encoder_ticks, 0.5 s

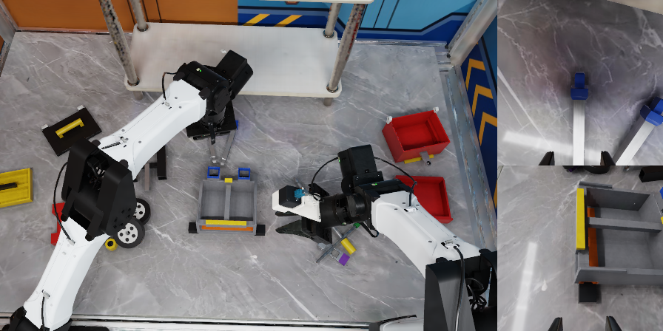R joints 12 85 42 -31 -52 -69, 229 -118 78, -1 80 -60, 100 -1 -2, 31. L joints -34 143 132 -70 -12 -46, 449 39 49, 25 8 -96, 23 -97 -2, 32. Camera -43 -40 890, 43 -1 -90, 2 -100 2
2189,3014,2527,1691,1459,1259,31,1657,3670,3549,1257,1910,1520,32

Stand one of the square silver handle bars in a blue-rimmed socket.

2189,3014,2527,1691,1459,1259,32,1667,3687,3508,1326,1918,1535,32
